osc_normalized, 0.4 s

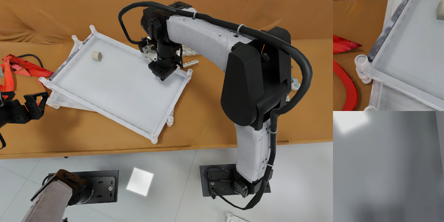R 376 -20 64, 4 5 -100, 71 -71 -1, 13. L 262 372 159, 81 -8 -58, -8 -100 3, 91. Camera 43 3 567, 36 -5 -93, -5 -100 4

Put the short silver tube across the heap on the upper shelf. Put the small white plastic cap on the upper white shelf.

[0.001, -0.003, 0.000, 0.000, 0.000, 0.000, 1.00, -0.064, 0.046, 0.010, 0.001, -0.017, 0.006, -1.00]
